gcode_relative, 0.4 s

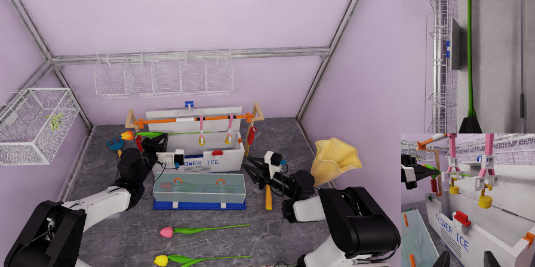R 344 -177 187, 62 78 9, 78 -62 0, 35. L 441 121 241, 90 -44 1, 1 -1 -100, 2. Camera -62 11 809, 67 -3 -74, -5 -100 -1

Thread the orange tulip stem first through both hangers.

T1 G91 G1 X0.0 Y0.0 Z0.0 A0.0 B0.0 C0.0 S36.4
T2 G91 G1 X-1.0 Y-21.6 Z0.9 A0.8 B0.2 C0.8 S0.0
